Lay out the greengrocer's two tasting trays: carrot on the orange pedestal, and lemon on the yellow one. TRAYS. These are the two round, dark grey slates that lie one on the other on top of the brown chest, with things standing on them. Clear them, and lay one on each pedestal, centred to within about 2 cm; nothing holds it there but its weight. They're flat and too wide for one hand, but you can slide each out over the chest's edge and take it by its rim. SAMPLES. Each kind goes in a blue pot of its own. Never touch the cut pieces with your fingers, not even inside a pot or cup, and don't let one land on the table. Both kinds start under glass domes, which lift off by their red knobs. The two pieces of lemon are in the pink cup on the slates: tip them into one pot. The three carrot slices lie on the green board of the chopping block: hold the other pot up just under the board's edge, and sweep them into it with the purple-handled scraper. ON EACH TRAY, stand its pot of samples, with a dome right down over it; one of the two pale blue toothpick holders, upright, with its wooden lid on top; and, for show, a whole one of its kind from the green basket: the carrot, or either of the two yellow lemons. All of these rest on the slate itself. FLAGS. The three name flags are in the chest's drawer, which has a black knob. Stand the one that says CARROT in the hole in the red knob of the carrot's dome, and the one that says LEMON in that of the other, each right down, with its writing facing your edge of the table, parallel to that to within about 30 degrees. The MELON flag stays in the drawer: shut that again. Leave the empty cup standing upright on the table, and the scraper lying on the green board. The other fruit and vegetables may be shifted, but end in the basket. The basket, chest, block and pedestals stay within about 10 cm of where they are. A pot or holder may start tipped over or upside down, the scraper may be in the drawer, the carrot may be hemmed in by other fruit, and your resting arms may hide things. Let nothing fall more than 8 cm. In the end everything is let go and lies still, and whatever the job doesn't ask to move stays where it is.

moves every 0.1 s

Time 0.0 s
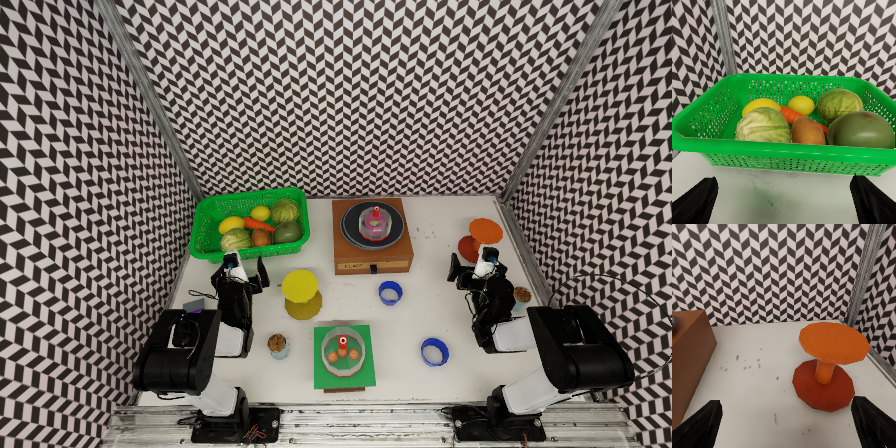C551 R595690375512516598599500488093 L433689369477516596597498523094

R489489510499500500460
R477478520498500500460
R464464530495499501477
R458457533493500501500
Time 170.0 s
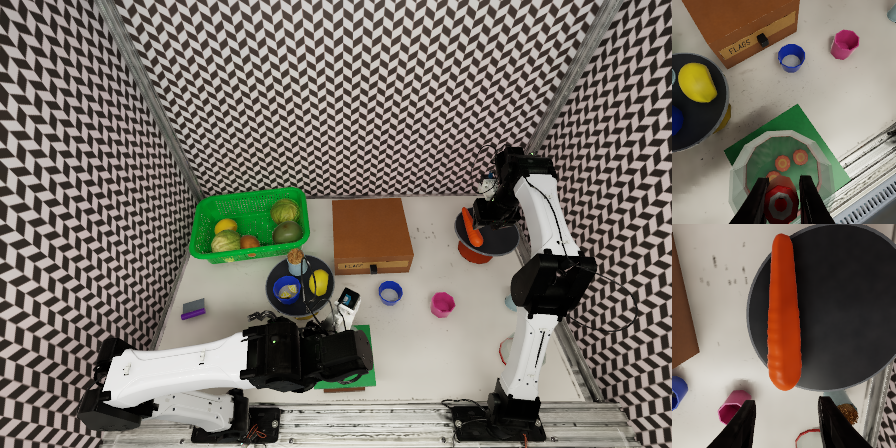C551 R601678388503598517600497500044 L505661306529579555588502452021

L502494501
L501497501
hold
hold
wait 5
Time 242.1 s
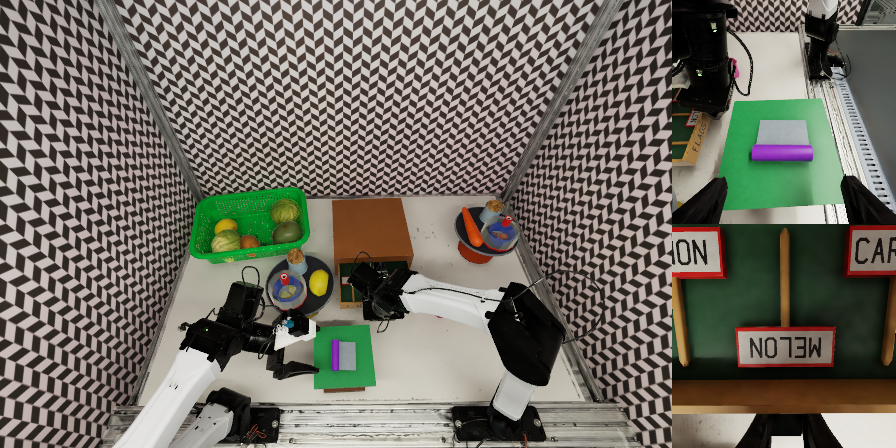C551 R528713341502596528600497503021 L491674304587550502503500400081

R500499499498500500521
R500491498498500500519
R503482502
R503474503
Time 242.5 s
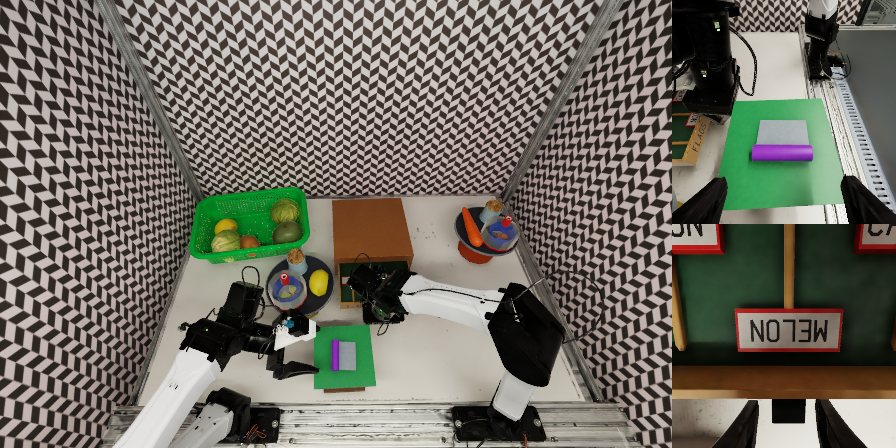C551 R528713338502597523600497504040 L491674304587550502503500400081

R500466506
R501462507503498500500
R503462507502496499500
R508467510501489497500
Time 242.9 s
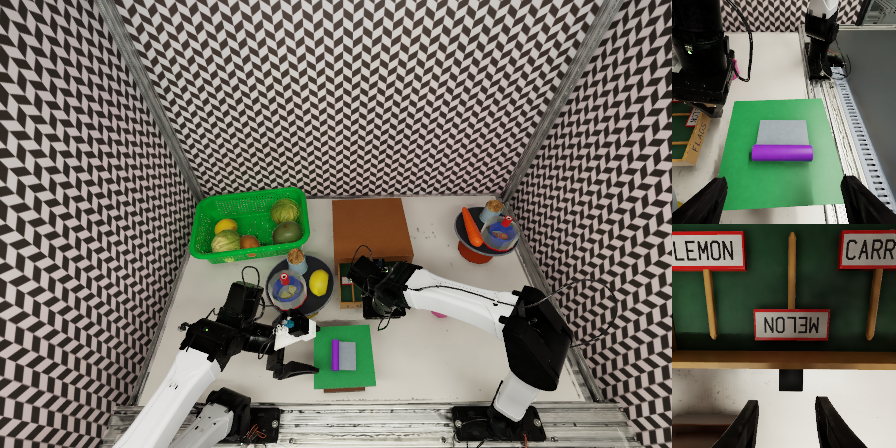C551 R527704339501597524600498505040 L491674304587550502503500400081

R511471513500481496500
R513475516499475495500
R514477518499472495500
R513477520499468495500
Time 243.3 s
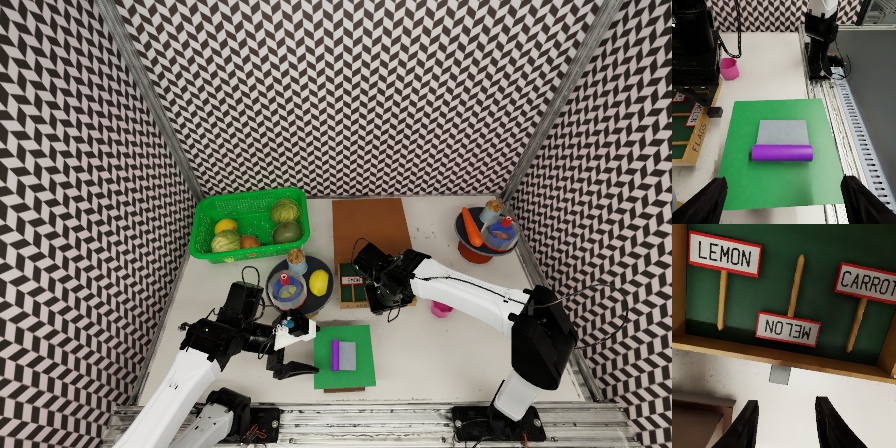C551 R530699341499598521597495525040 L491674304587550502503500400081

R513479520499464495500
R514482522498461494500
R514486523497459494500
R513491524497458493500
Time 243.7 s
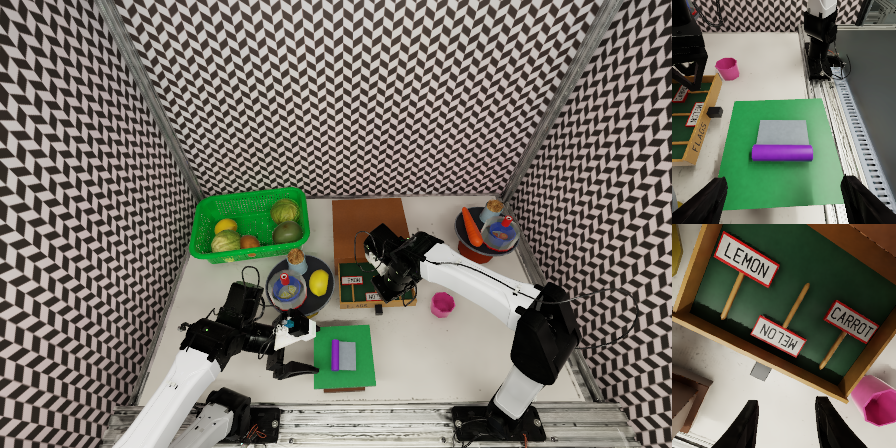C551 R533693346496598519583493556040 L491674304587550502503500400081

R513497524496457492500
R513501524495457492500
R512501524495456492500
R511501525495456492500
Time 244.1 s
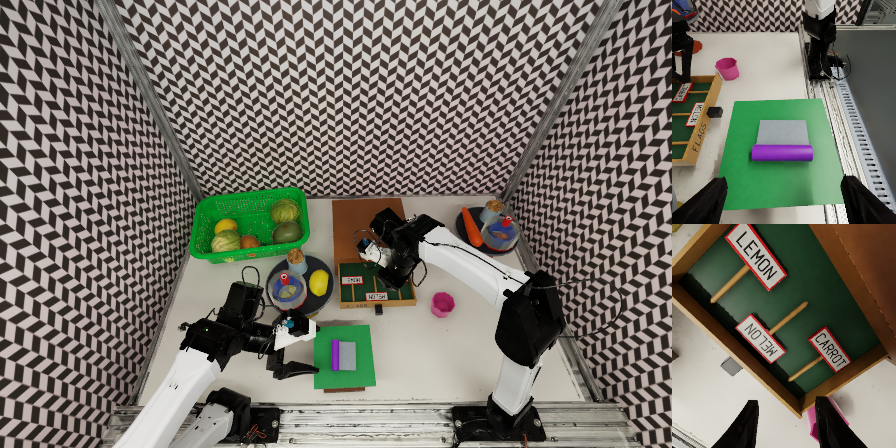C551 R535693353496599514556491583040 L491674304587550502503500400081

R511502525495456492500
R510503524494458493500
R511504523494459493500
R510503520494463493500
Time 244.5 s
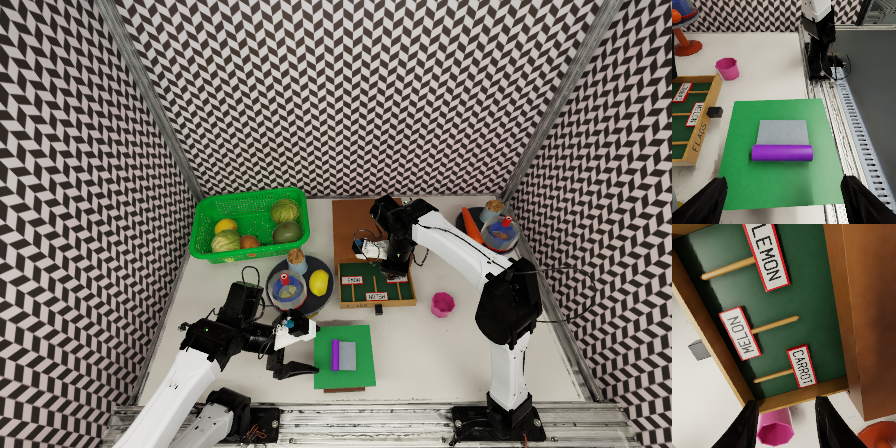C551 R537694360497600509521491597040 L491674304587550502503500400081

R509503518494466494500
R509503511495475495500
R510503505495484496500
R510503500496491497500
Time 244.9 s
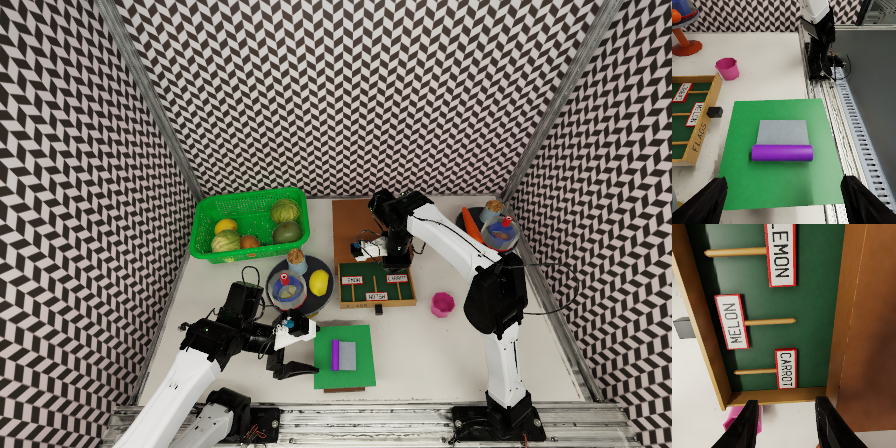C551 R537694363498600507499493600040 L491674304587550502503500400081

R509503502497495498500
R508503503498497498500
R508503503498498498500
R506503503
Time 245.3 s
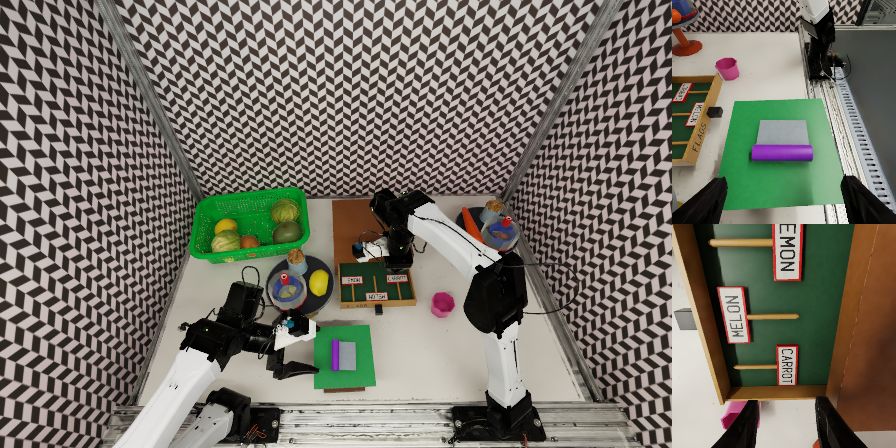C551 R538694363499600505496495600040 L491674304587550502503500400081

R504502502
R502501501
hold
hold
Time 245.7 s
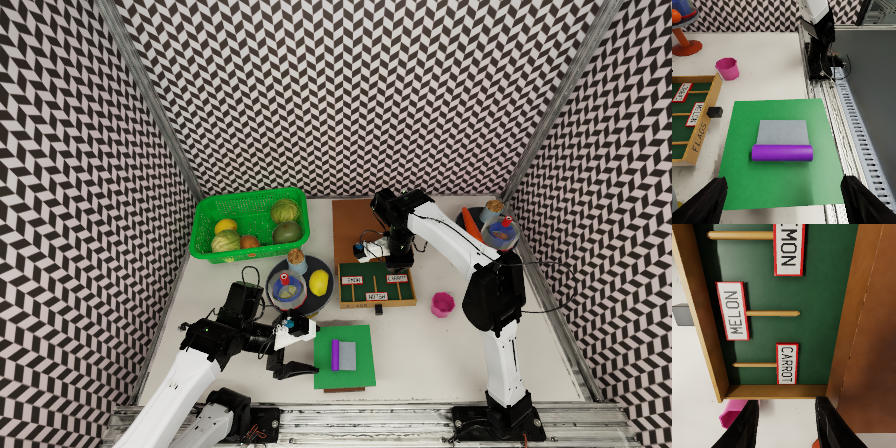C551 R539695363500600504495496600040 L491674304587550502503500400081

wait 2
R500506501
R501513501
R501519501
R501523501
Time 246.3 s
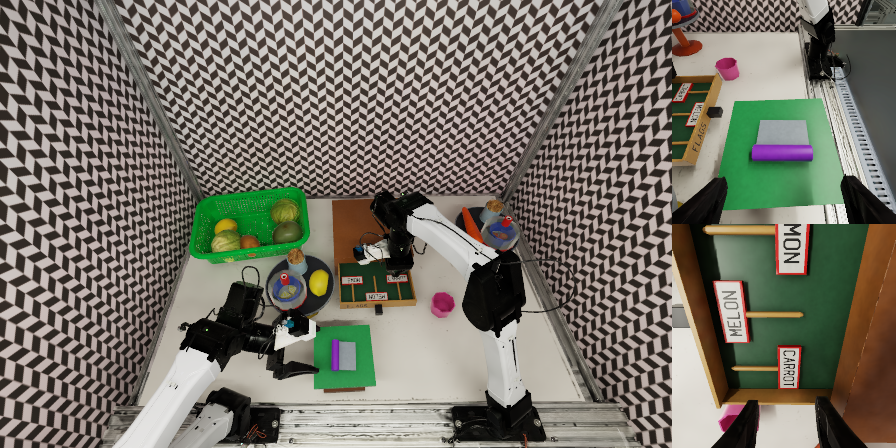C551 R540698363501600503495497600040 L491674304587550502503500400081

R500522503
R499521504
R499522504
R499522504
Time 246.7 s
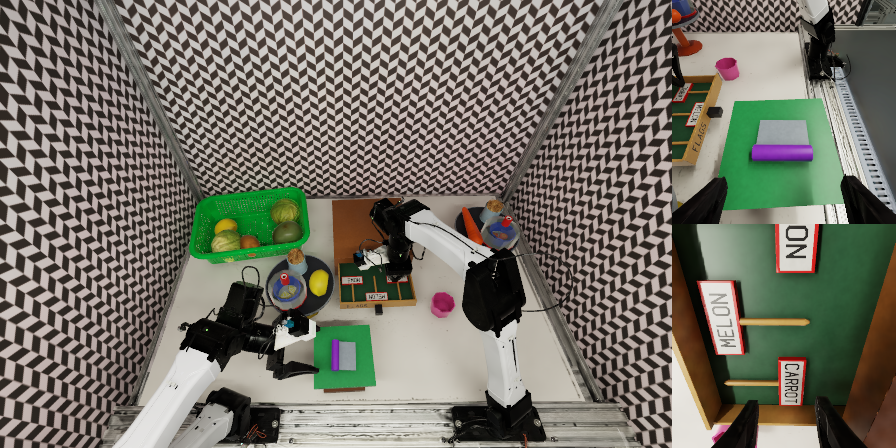C551 R540704362501600502495498600040 L491674304587550502503500400081

R499523504
R499524504
R499524504
R499525504
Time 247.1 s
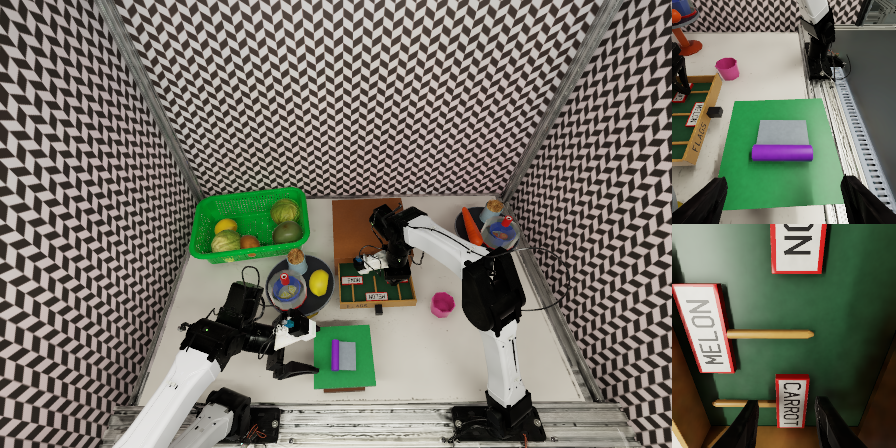C551 R540710363500600503495497600040 L491674304587550502503500400081

R499519503
R500513503
R500507502
R500505501
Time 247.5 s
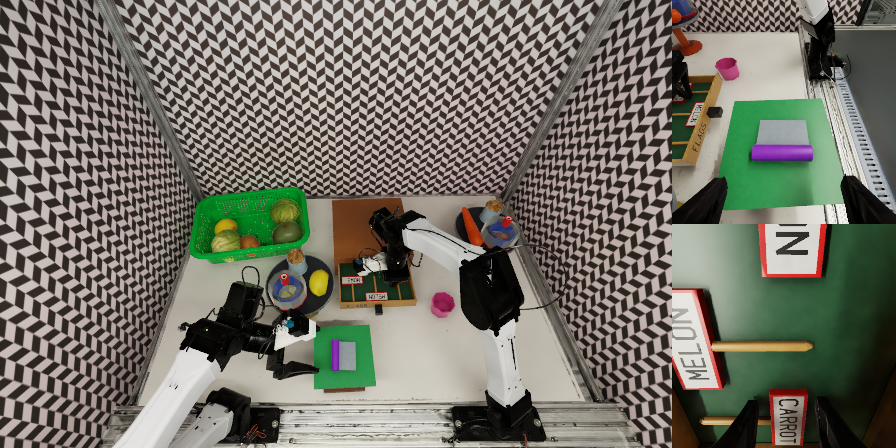C551 R539713364500600504495496600040 L491674304587550502503500400081

R501505500
R501505500500500500491
R501504500500500500491
R501502500500500500495
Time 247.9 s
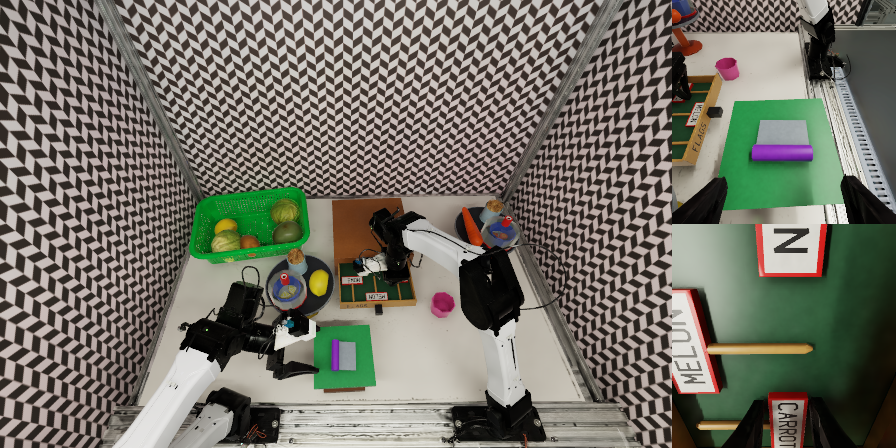C551 R539713364500600504495496600032 L491674304587550502503500400081

R501502500
hold
hold
R500501499500500500469
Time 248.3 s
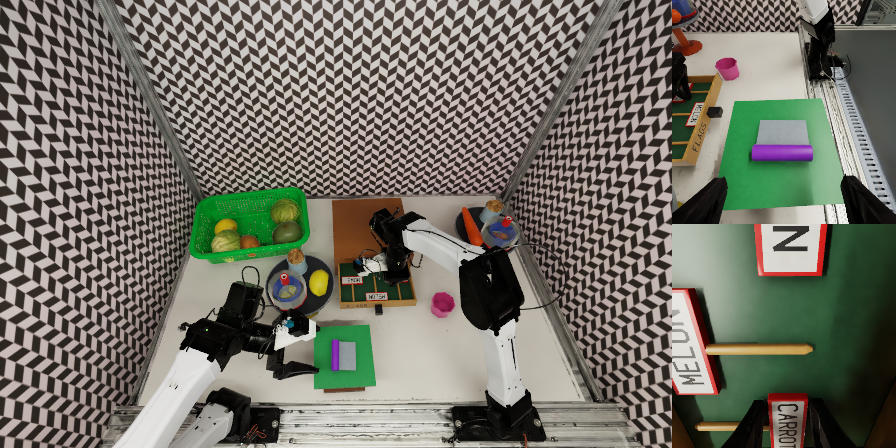C551 R540714364500600504495496600028 L491674304587550502503500400081

R500501499500500500469
R500501500500500500476
R500501500500500500476
R500501500500500500476
R499494500
R499488501
R498482502
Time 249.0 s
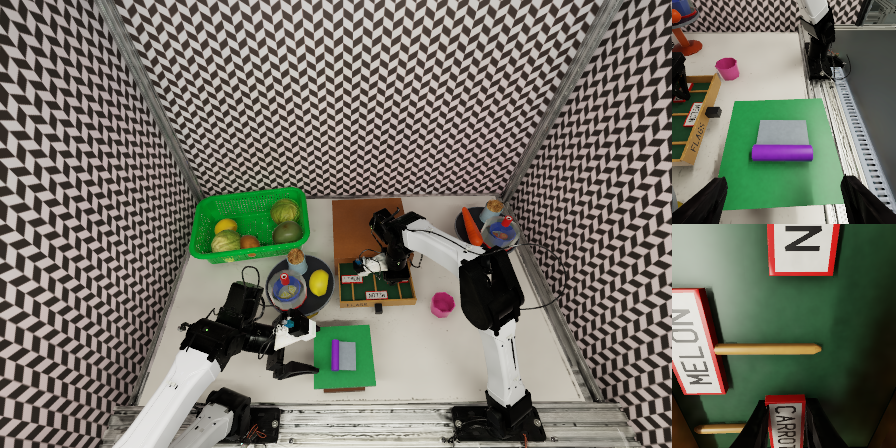C551 R540713364500600504495496600025 L491674304587550502503500400081

R497476503
R496472504
R497473502
R498476499
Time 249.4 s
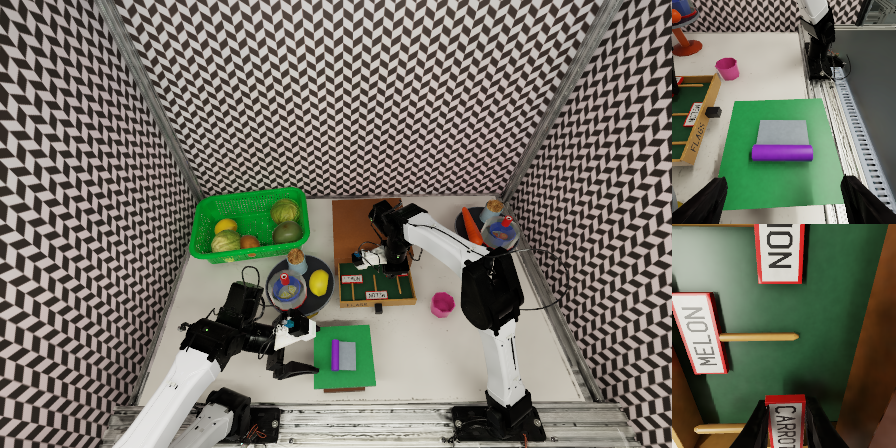C551 R538707366499600506495494600025 L491674304587550502503500400081

R499477498
R498476498
R498475498
R499481497
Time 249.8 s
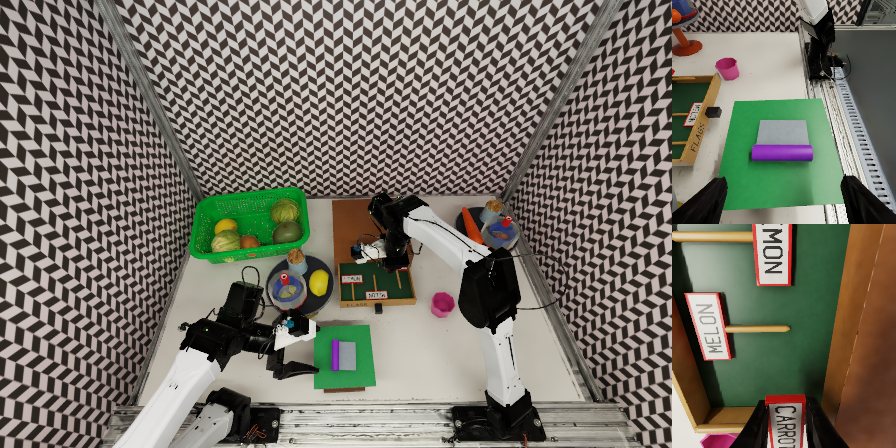C551 R537701367499600506495494600025 L491674304587550502503500400081

R500488495
R501493494
R500494496
R500494497
